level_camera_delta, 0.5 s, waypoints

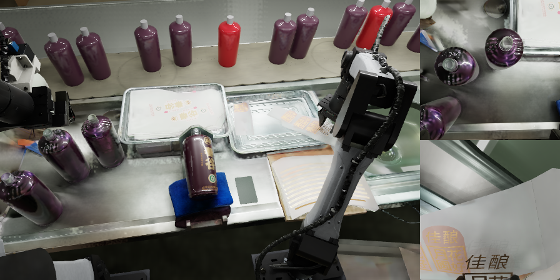R 375 652 541, -2 100 -2, 68 0 -73, 35. L -317 397 345, -5 88 48, 99 -1 12, 93. Camera 711, 1 80 60, 100 -1 0

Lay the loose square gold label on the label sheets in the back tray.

R483464499502499499499
